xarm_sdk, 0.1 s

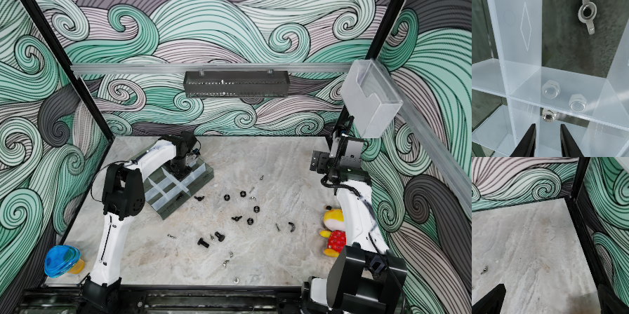R 400 -400 245, 76 -15 -64, -20 -98 0, 92. L 475 179 44, 15 23 -96, -57 -77 -27, 24. Camera -109 -85 866, 64 1 -76, 1 -100 -1
right.set_servo_cartesian([400.0, -399.6, 244.7, -179.7, -50.5, -11.6])
right.set_gripper_position(850)
left.set_servo_cartesian([474.6, 179.3, 44.4, -164.5, 1.0, -36.3])
left.set_gripper_position(227)

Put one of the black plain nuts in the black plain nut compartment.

left.set_servo_cartesian([471.9, 175.0, 102.1, -164.3, -0.5, -36.4])
left.set_gripper_position(216)
